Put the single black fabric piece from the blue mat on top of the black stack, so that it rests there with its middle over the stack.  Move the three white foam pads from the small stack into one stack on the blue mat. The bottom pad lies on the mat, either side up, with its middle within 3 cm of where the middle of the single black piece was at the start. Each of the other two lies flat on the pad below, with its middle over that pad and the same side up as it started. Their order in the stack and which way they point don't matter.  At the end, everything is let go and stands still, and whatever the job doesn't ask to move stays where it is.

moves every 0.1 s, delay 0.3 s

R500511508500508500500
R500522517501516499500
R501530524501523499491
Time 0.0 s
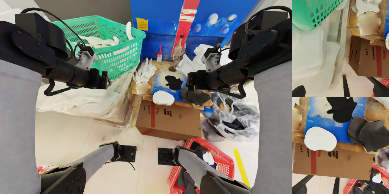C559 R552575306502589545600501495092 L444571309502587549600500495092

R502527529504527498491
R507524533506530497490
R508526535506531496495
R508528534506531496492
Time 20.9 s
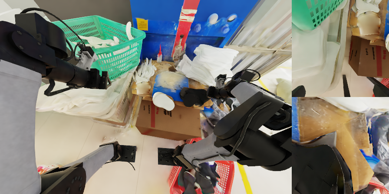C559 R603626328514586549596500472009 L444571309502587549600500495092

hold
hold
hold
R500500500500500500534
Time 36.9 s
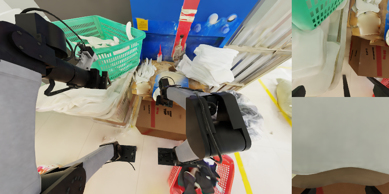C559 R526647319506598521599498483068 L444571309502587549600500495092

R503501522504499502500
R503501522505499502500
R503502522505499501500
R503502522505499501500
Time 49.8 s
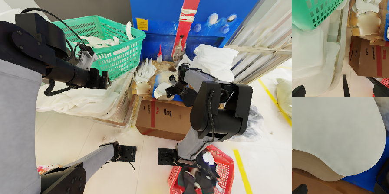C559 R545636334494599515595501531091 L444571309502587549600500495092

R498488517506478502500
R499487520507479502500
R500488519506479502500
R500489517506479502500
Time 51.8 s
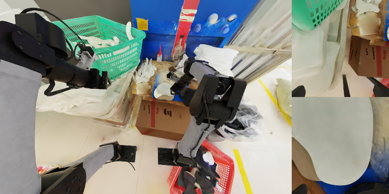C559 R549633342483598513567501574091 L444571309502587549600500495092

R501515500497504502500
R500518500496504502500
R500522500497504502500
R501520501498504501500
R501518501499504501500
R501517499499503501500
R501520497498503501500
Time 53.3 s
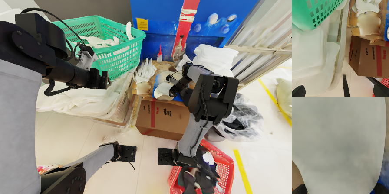C559 R548641343481598511568505573091 L444571309502587549600500495092

R502510496498502500500
R502506498
R502502500
hold
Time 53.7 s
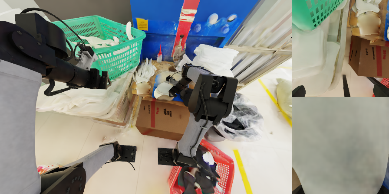C559 R548643342481598511569506573091 L444571309502587549600500495092

hold
hold
hold
hold
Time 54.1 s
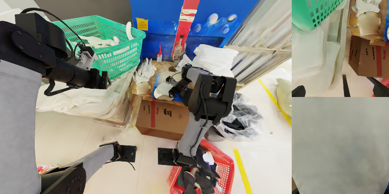C559 R548645342481598510569506572091 L444571309502587549600500495092

hold
hold
hold
hold
hold
R501499501
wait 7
R499499503
R497499505
R496499506
R494500509
R493500511
R493500512
R493500509
R493500506
R493500505
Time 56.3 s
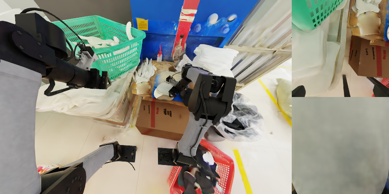C559 R548645343481598511570506571091 L444571309502587549600500495092

R494500505
R494500505
R494501503
R496501500
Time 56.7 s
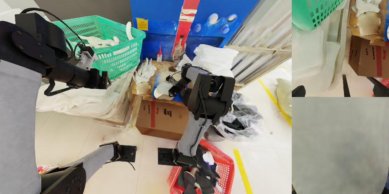C559 R548645344481598511570505571091 L444571309502587549600500495092

R498501498
R500500499
R500500499499500501495
R500500498499500500495
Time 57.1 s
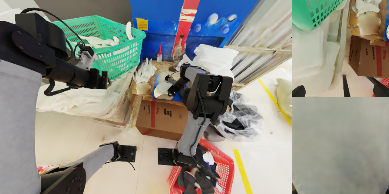C559 R547645345481598512570505571091 L444571309502587549600500495092

R500500497499500501494
R500500497499500501494
R500500497499500501494
R500500497499500500494
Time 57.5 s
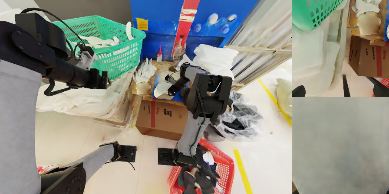C559 R547645346482598512570505571087 L444571309502587549600500495092

R500500498499500500494
R500500499500500500494
R500500499500500500494
R500500500500500500494
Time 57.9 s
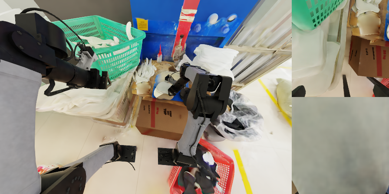C559 R547645345481598511570505571078 L444571309502587549600500495092

R500500500500500500495
R500500500500500500495
R500500500500500500507
hold
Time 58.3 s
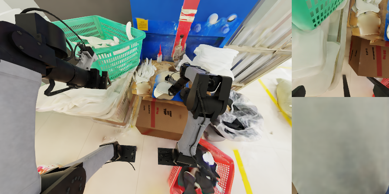C559 R547645345481598511570506571075 L444571309502587549600500495092

hold
hold
R501491500502500499500
R501482501503501499500
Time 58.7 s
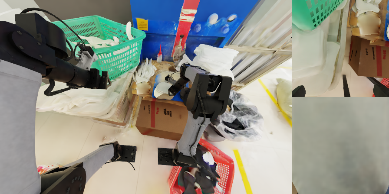C559 R547645345481598511570506571075 L444571309502587549600500495092

R501473502505501498500
R501465503506501497500
R502465504507501497500
R502468505507501497500
R501473506507500497500
R501478505505500497500
R501479505505500498500
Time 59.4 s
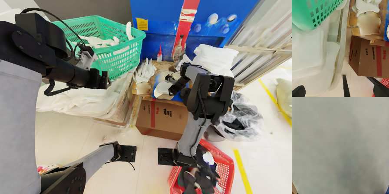C559 R547642344482598511570505571075 L444571309502587549600500495092

R501479505505500498500
R500480506505500498500
R500485505504500499500
R499494503
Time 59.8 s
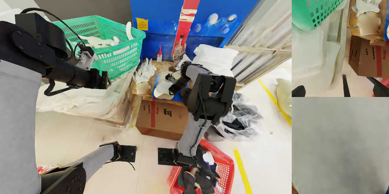C559 R547640344483598512570504571075 L444571309502587549600500495092

hold
R500504499
R500504499
R500504499
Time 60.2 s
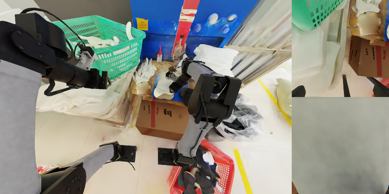C559 R547635346484597517570499571075 L444571309502587549600500495092

R500504499
R500504499
R500504499
R500504499
R500504499
R500504499
R500504499
R500504499
R500503499
R500504499
R500503499
R500503499
R510506506501502502500
R520509512503504504500
R525512520504504505500
R531509529506505505500
R529503537506504503500
R523499538506503502500
R514498528504501502500
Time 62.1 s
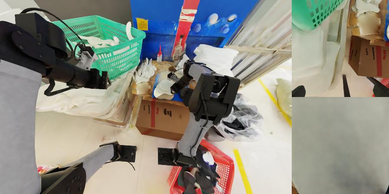C559 R552639347482597515574503568075 L444571309502587549600500495092

R509501517500501502500
R509504512
R509504512498501501500
R508507508
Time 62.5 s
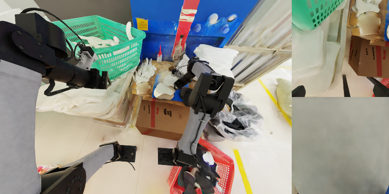C559 R559640358484596521576499565075 L444571309502587549600500495092

R507508503
R506508502498501500500
R506508502
R506508502
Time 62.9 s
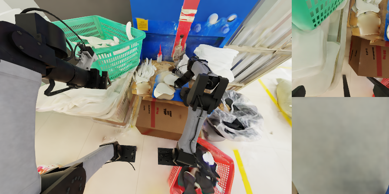C559 R561642362483597520577500564075 L444571309502587549600500495092

R506509501
R506509502
R506509502
R506509501
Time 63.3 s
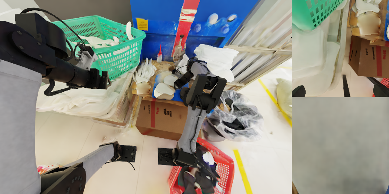C559 R561645362483597519577501564074 L444571309502587549600500495092

R506508501
R506508501
R506508500
R506508501
R506507501
R504505501
R504505501
R506502503499501499500
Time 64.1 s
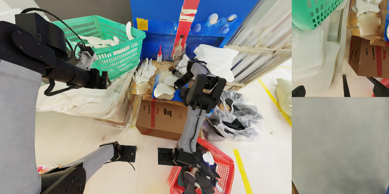C559 R561645362483597518577502564074 L444571309502587549600500495092

R507498504499502499500
R509499506499504499500
R509499504499506499500
R509499503498507500500
R507499501498506500500
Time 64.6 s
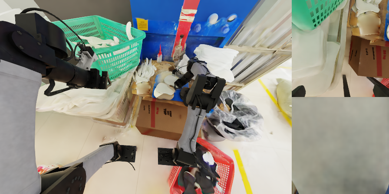C559 R562646364484597520577500564074 L444571309502587549600500495092

R506500500498504500500
R503501497497503500500
R503501497497503500500
R503501497497502500500
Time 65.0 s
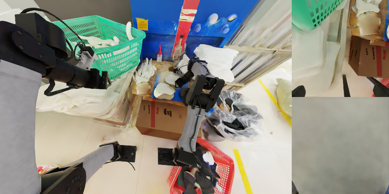C559 R564646366485597521580499560074 L444571309502587549600500495092

R502501496497502500500
R502501496
R502501496
R502501496
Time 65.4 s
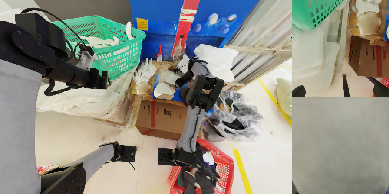C559 R564646366485597521581500559074 L444571309502587549600500495092

R502502496
R502502496
R501502496
R501501496
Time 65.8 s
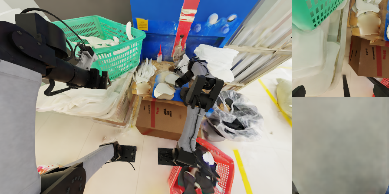C559 R564646366485597521581500559074 L444571309502587549600500495092

R500502497
R500501497
R500501497
R500501497
R500501497
R500501497
R500501497
R500501497
R500501497
R499501497499500500519
R500501497499500500519
R500501499500500500512
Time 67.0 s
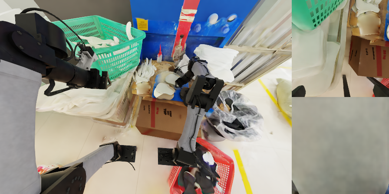C559 R565646366485597520581500558074 L444571309502587549600500495092

R501502501
R501502501
R501502501
R501491499
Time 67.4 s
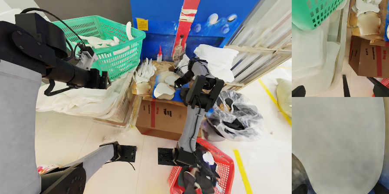C559 R564645365484597519581502558091 L444571309502587549600500495092

R502480496
R497475488502498500500
R492471480503496501500
R483470473506493502500
R476470474510491502500
R480470493514491501500
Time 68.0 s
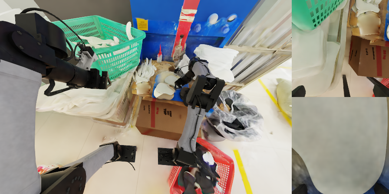C559 R565645362484597516582504558091 L444571309502587549600500495092

R478470504516489500500
R476470512517489500500
R472470508516488500500
R475470511515490501500
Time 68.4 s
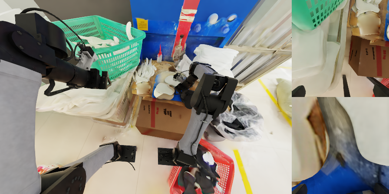C559 R561644347482598508580510559091 L444571309502587549600500495092

R475470515515489500500
R476471517515490500500
R476470516514490499500
R476470516514490499500
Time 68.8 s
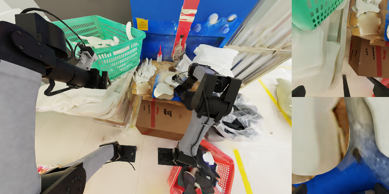C559 R558643343481598508577510563091 L444571309502587549600500495092

R479470516514490499500
R481471514514491499500
R482470514513491498500
R482470514513491498500
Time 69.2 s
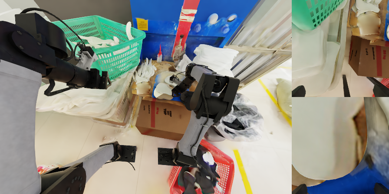C559 R554643341481598506574510566091 L444571309502587549600500495092

R484471516514492498500
R487471516513493499500
R489472516513494499500
R490472517514494499500
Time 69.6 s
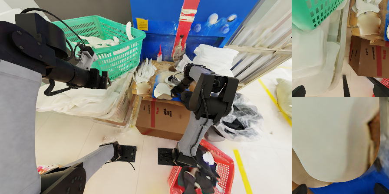C559 R551643340481598506572510569091 L444571309502587549600500495092

R490472517514494499500
R490472517514494499500
R491474518513495499500
R494481516511497500500
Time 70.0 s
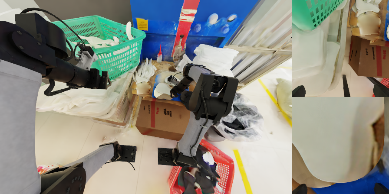C559 R550642340481598505572510569091 L444571309502587549600500495092

R497491511507498501500
R499498507504499501500
R498501504
R499501501
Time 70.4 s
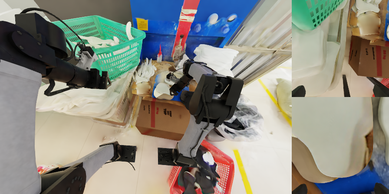C559 R548636343483598513568502573091 L444571309502587549600500495092

R499501500
R499501499
hold
hold
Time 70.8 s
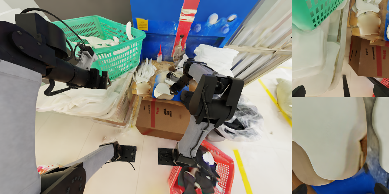C559 R548635344482597516568500574091 L444571309502587549600500495092

R500502499
R501502499
R500501499
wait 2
R500508499498499503500
R500514500498497504500
R500516500498496505500
R500521500497497504500
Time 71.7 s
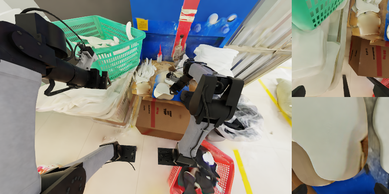C559 R548635344482597516568501574091 L444571309502587549600500495092

R501524500497498504500
R503525500497499503500
R503522500497499502500
R503522499497499501500
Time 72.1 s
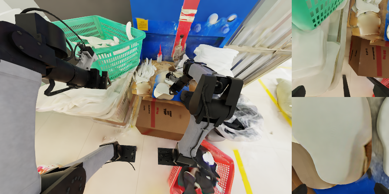C559 R546636345478596516565503576091 L444571309502587549600500495092

R503522499
R503524499
R503523499497500501500
R503520499497500501500
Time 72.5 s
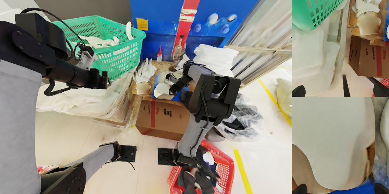C559 R546639345477596515564503577091 L444571309502587549600500495092

R503517499
R503515499
R503516498497500501500
R503516498497500501500
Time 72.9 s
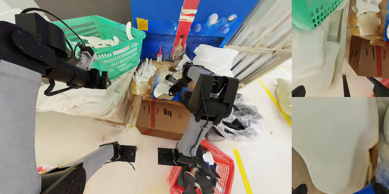C559 R546641345477596515564503577092 L444571309502587549600500495092

R502514498
R502508498
R501502499
hold
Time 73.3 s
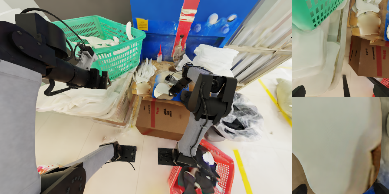C559 R547643345476596514564505577092 L444571309502587549600500495092

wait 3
R497500502
R495500504
R494500505
R492500507
R492500510
R492500511
R492500511
R492500508
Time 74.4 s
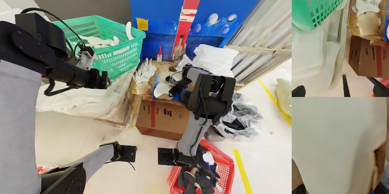C559 R547645345476596513564506577092 L444571309502587549600500495092

R493500507
R493500506
R493500506
R493500506
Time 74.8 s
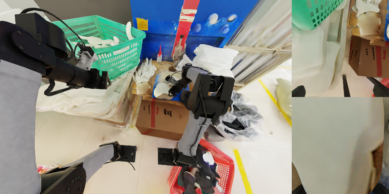C559 R547645346476596513564505577092 L444571309502587549600500495092

R493500505
R496500503
hold
hold
hold
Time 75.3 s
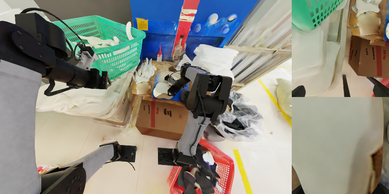C559 R545645347476596514564505577092 L444571309502587549600500495092

hold
R501500500500500500495
R501500500500500500495
R501500500500500500495
R501500499500500500495
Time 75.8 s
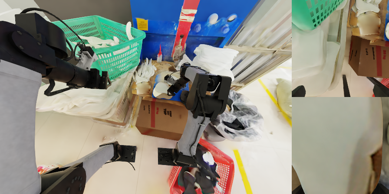C559 R545645347476596514564505576091 L444571309502587549600500495092

R500500499500500500495
R500500499500500500495
R500500499500500500495
R500500499500500500495
